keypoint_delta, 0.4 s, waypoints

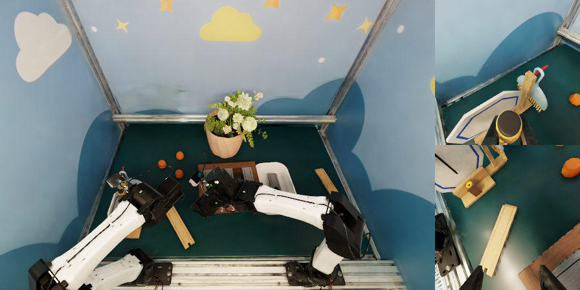R -58 743 332, -68 72 16, 53 33 78, 60. L -300 648 319, -75 43 51, 56 -1 83, 19. Camera 890, 1 77 64, 100 -2 0

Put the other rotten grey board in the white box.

R500500500498498496502501504 L494530500485500478507500507
